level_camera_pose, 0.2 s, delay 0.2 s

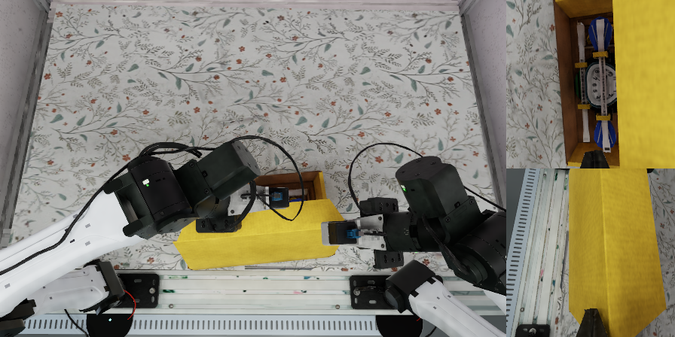R 150 631 95, -64 76 8, -4 -14 99, 0. L -24 651 157, 34 92 20, 3 21 -98, 0. Camera 867, 1 95 31, 100 -1 0
R538658274436576508496486599000 L494663289534592520503521402000

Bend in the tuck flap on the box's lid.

R537658276434575505491486599000 L494665292533593513508511401000
